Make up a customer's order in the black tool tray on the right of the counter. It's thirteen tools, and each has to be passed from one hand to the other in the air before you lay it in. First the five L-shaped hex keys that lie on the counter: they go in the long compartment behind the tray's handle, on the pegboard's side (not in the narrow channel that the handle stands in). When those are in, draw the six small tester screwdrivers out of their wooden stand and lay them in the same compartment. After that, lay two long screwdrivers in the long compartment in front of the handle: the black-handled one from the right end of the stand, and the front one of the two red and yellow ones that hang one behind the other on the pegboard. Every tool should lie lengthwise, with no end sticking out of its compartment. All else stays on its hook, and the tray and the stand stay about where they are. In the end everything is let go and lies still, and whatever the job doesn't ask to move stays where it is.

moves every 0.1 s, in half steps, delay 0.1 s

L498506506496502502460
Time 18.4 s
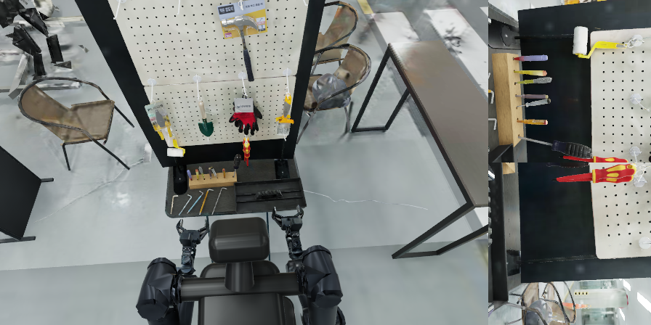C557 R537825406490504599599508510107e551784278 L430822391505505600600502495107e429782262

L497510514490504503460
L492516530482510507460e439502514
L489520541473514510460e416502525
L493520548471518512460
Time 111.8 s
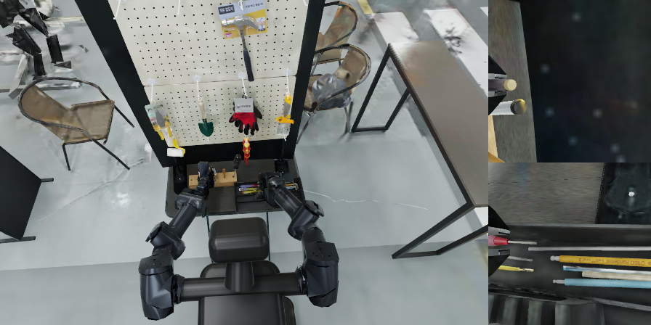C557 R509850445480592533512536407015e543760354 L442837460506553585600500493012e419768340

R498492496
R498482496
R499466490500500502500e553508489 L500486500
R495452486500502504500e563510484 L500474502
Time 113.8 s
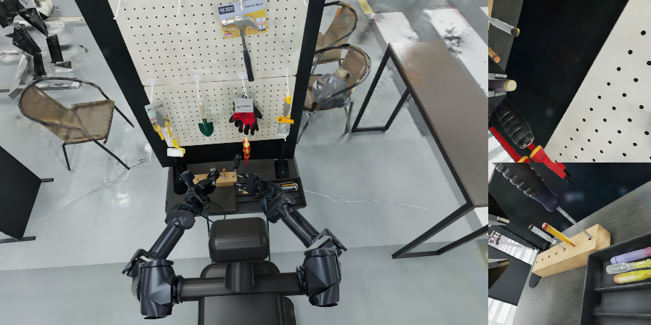C557 R481810430432553550474547416036e562777328 L456806440540524589577439482012e400777314

R492494496 L524484469504502464490
R494498496 L526480470504502468490
R496498498 L517488479503500482490
L515490485502498492490
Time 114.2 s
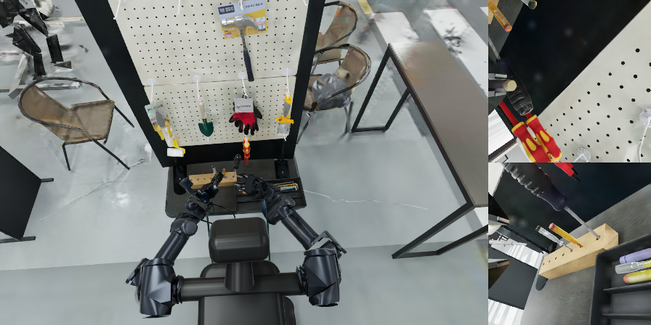C557 R480809429430550551472547416036e561778326 L462802433545511588560423478012e404781307

L517488487
Re488506495 L517488487500500496490
Re488506495 L515490489
L513492491
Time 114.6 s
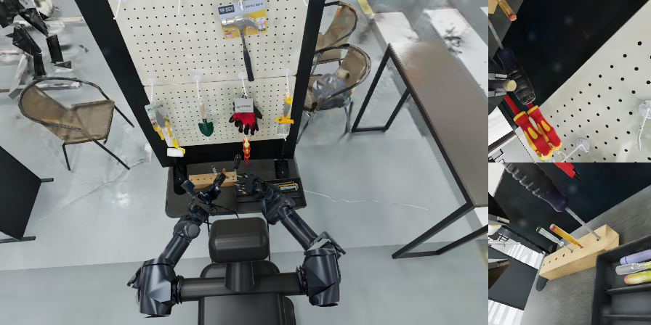C557 R480809429431550552472548417036e561778326 L464800432545509589559422478012e405782305

L513492491
L511492491500502498490
L513494491
L508496493
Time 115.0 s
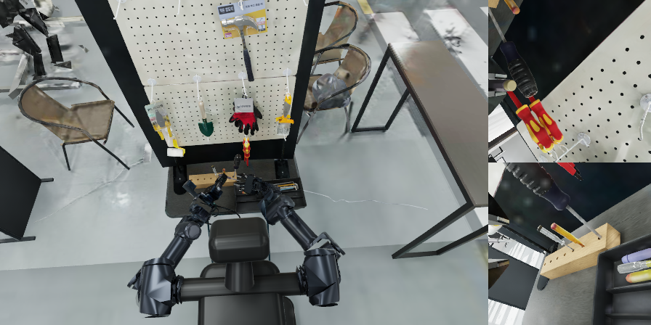C557 R480809429430550551472547416036e560779326 L466798430546508589558421478012e405782304

L506498494
L502500496
hold
hold
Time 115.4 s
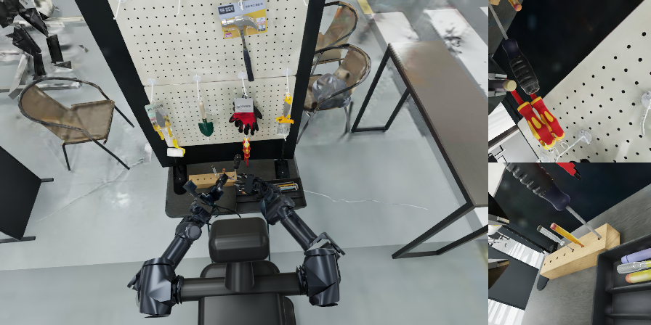C557 R480809429430550551472547416036e560779326 L467798429546508588557421478012e405782304

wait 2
R500500502500500500464
R500500502500500500464
R500498500500500500477
hold
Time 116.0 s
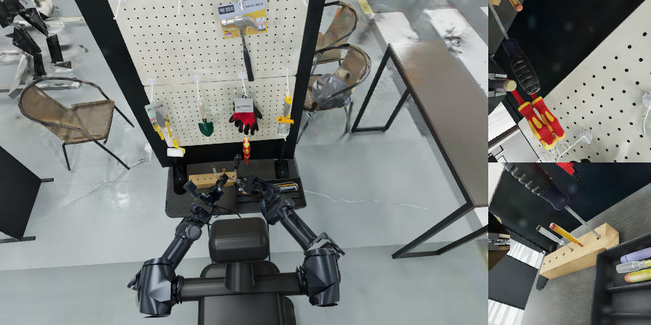C557 R480809429430550551472547416004e560779326 L467798429546509588557421478012e405782304

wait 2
L500500500500500498514
L498500498500500498514
R512508503498498496497 L487500485500500500511
R524516503497500490497 L478496473
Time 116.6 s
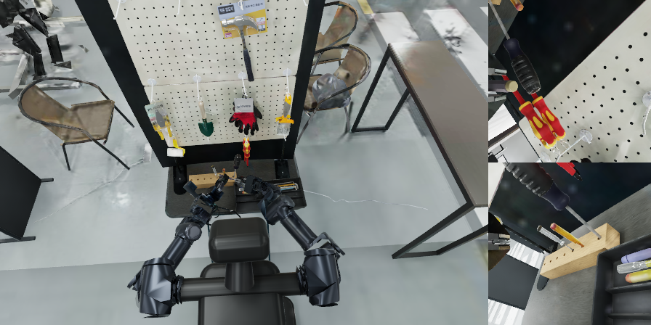C557 R480809429430551550473547416004e561778326 L466798428546508588557421477023e404782303

R545530511495502480497 L471508482497500510506
R555536513494500474497 L470518496497500518506
R545528515495500480497 L476512503499500514500
R547526519495502480497 L481516519499500516500
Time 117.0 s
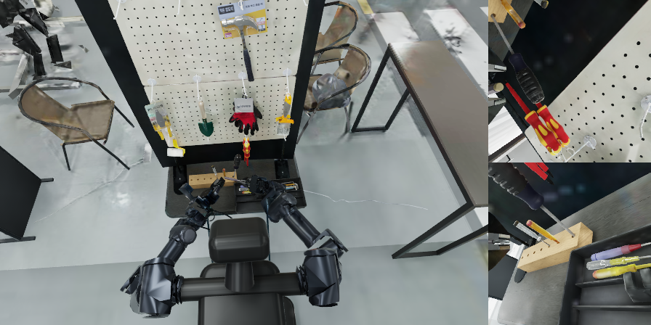C557 R488815430438561549479547414004e563776328 L461800425545513588563425479028e400781301

R557534520493502476497 L482528533497502524500
R555530521495502478497 L484526533497502524500
R555530523495502476497 L482526535499500524500
R559534524494500474497 L482532537496502526500
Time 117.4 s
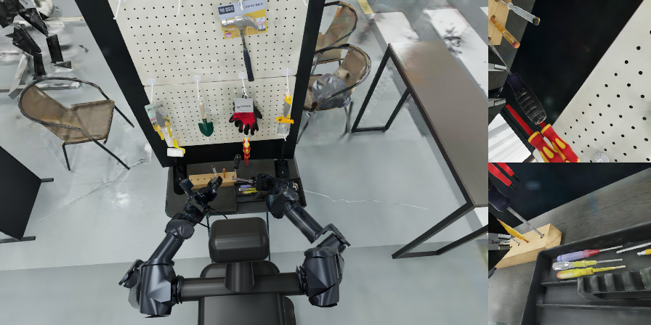C557 R500822434451574546487546412004e565773333 L457806431542523587576438480029e398778307

R553528523493500478497 L484526533497502522500
R555528523495502476497 L484524535499500522500
R559532524494502474497 L482534537496502526500
R555530521493502476497 L486528533497502522500
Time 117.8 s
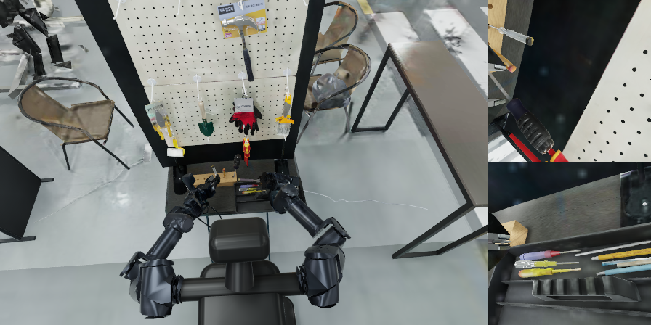C557 R511829438465584542495543410004e566769339 L454814438538534586585452481029e398776314

R557528524495502476497 L484522535497500522500
R559532524494500474497 L486530537495502524500
R551528521493500478497 L486524535497502522500
R547530523495502480497 L488526535499502524500
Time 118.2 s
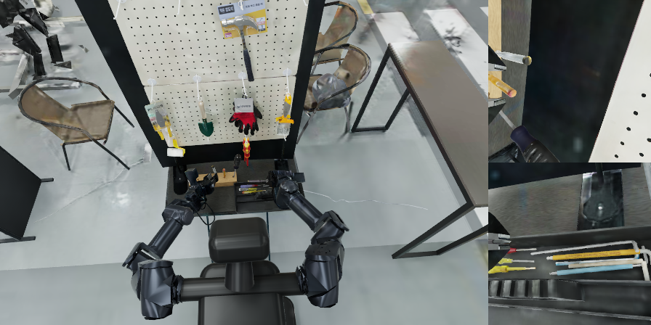C557 R521834442478590539501540408004e564766343 L450819444533541585592464481029e400774321

R545536521495502480497 L490532533497502524500
R539534518497500482497 L492526532497502520500
R523530513499500488497 L494518526497500514500
R511530509 L499516520497500510500
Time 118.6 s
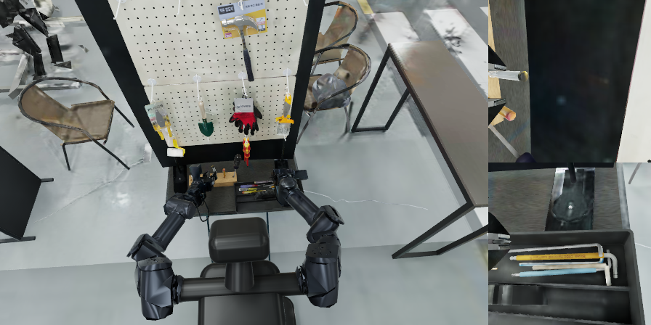C557 R530842445491593536506537407004e559763348 L447826451527548584596480481029e404772329

R504528506 L501514516500500508500
R504522504500500498497 L501510512500502506500
R504518504 L503506510
R502516504 L501504510500500504500
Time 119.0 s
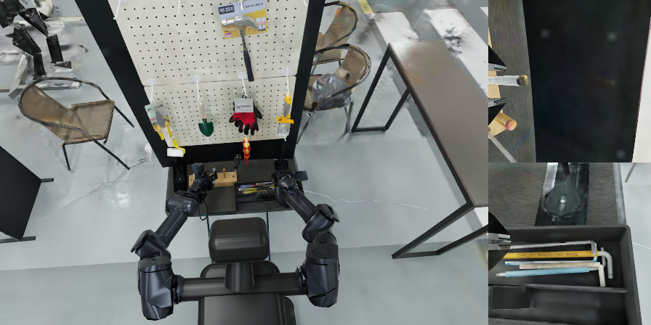C557 R530847446492593536507536407004e556762350 L447828453525550583597484481029e406771332

R504514504498502498497 L502506508
R504514502 L502506508500500504500
R502512504 L502506508
R502510502 L502502508500500502500
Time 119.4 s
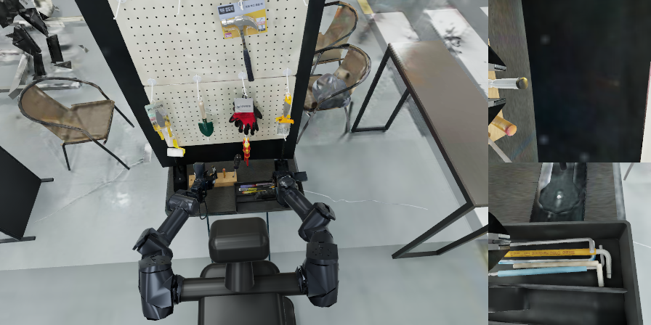C557 R531850447493593535506535407004e553761352 L447830454523551583597487481029e408770333

R500504502 L502500504
hold
hold
hold
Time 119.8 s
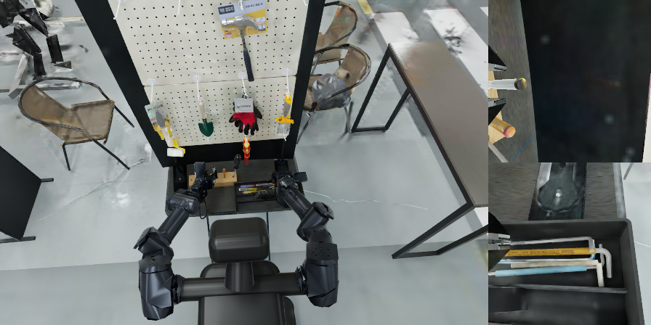C557 R531850447493593535506535407004e551761352 L447830455523551583597487481029e409770334

hold
hold
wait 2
R500500500500500498514 L502502506
R500500500500500498512 L501504512
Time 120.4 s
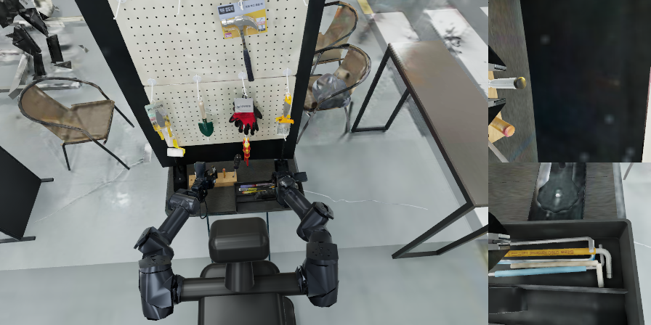C557 R531850447494593535506536407006e551761352 L447830455523551583597487481029e410769335

R500500500500500500508 L505506524498500500500
L504508532
R502490498 L506502530
R502480496 L503502520
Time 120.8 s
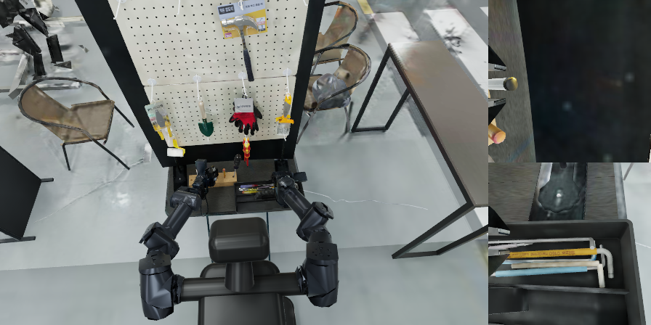C557 R531849447494593535506536407014e553761351 L448832460523552582597487481029e414767339

R497466490502500502500 L501502510500500498470
R493458484502500506500 L500500504500500500470
R477454479503498512500 L498498502500500500482
R467456478505498518500 L500498500500500500488
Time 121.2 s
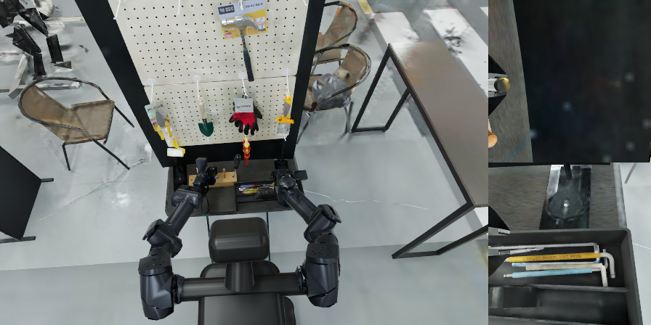C557 R529842445491593537505537407014e559763348 L449832461523552582597487481012e416766341

R453462475505498524522 L498486502500500500488
R451468475504500526522 L496472502500500500488
R449472477506500526514 L492450504e458490497
R451474479507500524500 L490434503e452486497
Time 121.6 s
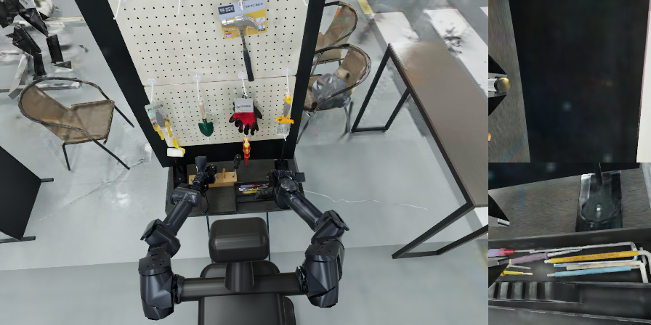C557 R519833441475588540499541409034e565766343 L448828461523552582597486481012e414766341

R469484484503500516500 L494444506
R467482484505500518500 L495446488
R455472481507500524500 L490446465500500496490
R469484484503500516500 L492464473
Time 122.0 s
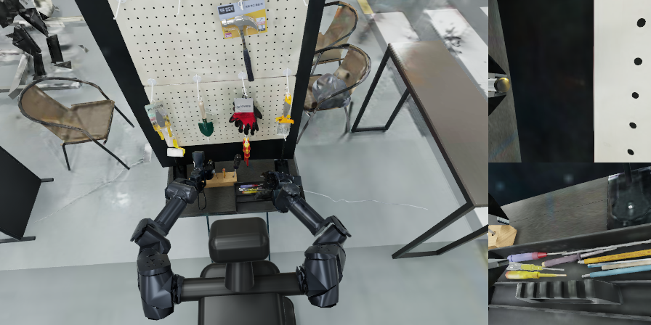C557 R510828439462581544493545411036e567770338 L447816460523552582597486481012e405764339

R467482484503500516500 L502480466501500488490
R451470481507498524500 L511480449503500476490
R439466476508498529500 L513484449506498468490
R443470476506500528500 L521492455504498464490
